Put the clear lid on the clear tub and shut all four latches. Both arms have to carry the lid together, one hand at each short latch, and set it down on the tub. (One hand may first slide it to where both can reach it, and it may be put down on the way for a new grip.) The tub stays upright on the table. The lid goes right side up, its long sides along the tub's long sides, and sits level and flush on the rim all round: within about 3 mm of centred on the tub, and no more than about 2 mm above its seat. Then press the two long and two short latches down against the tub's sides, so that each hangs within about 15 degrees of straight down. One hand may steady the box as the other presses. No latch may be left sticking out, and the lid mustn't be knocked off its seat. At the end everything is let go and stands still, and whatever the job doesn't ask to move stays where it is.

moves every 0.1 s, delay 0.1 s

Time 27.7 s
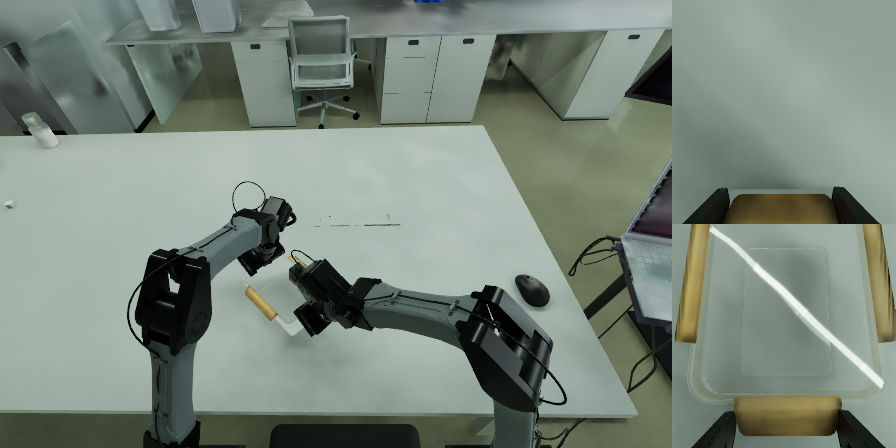C546 R479682355458580543570499571064 L439686394467588533570500571064

R501510499 L500504499
R502509499 L501502499
R502509498 L501502498
R502509498 L501502498
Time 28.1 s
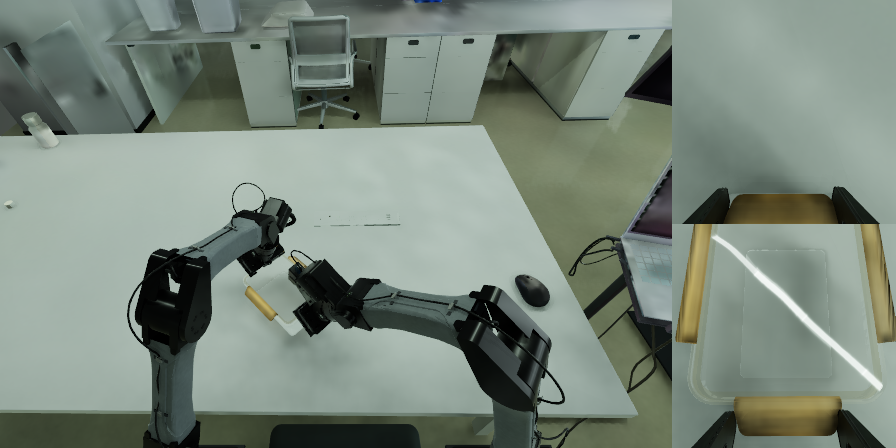C546 R479682355458580543570499571064 L439686395467588533570500571064

R502509498 L501502498
R503508498 L502502498
R503507498 L502502498
R503506498 L502502498
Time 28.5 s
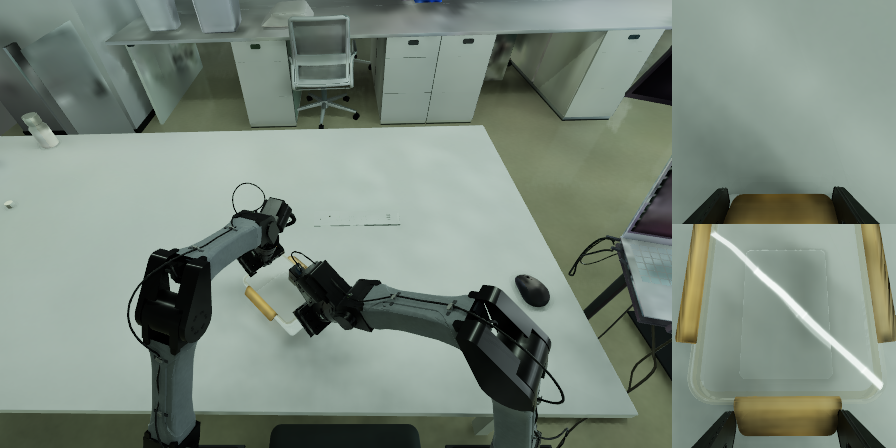C546 R479683355457579543570499571064 L439686395466588534570500571064

R503506498 L502502498
R502505498 L502502498
R502505498 L501502498
R502504498 L501502498
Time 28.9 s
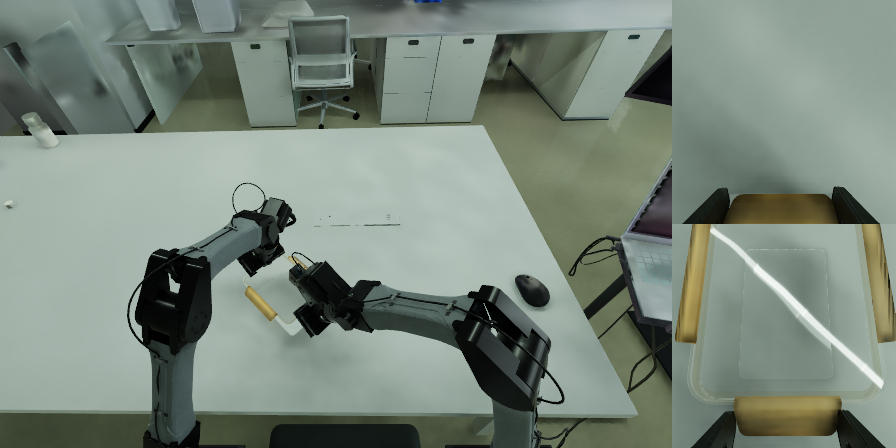C546 R479684355457580543570499571064 L439686395466588534570500571064

R502504498 L501502498
R502503498 L501502498
R502503498 L501502498
R501501498 L501502498
L501502498
L501502498
R500500499499500500524 L501502498499500500524
